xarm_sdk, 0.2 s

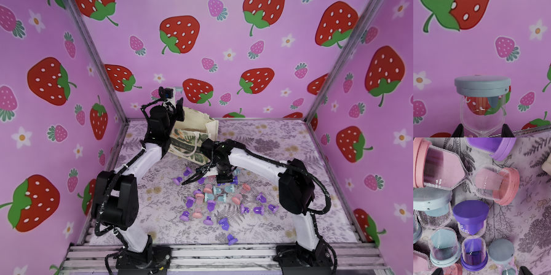R 309 -13 99, 20 -8 -98, 98 7 19, 62. L 529 184 353, 97 -23 5, -23 -97 -2, 32. Camera -117 67 880, 64 -1 -77, -1 -100 0
right.set_servo_cartesian([309.4, -12.7, 99.1, 168.7, 5.1, 93.3])
right.set_gripper_position(560)
left.set_servo_cartesian([528.6, 183.9, 352.8, -17.6, -86.8, -175.6])
left.set_gripper_position(293)

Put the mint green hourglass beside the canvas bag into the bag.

right.set_servo_cartesian([303.1, -18.5, 92.6, 171.1, 7.1, 94.0])
right.set_gripper_position(564)
left.set_servo_cartesian([524.4, 187.1, 366.2, -3.3, -84.4, -189.3])
left.set_gripper_position(0)
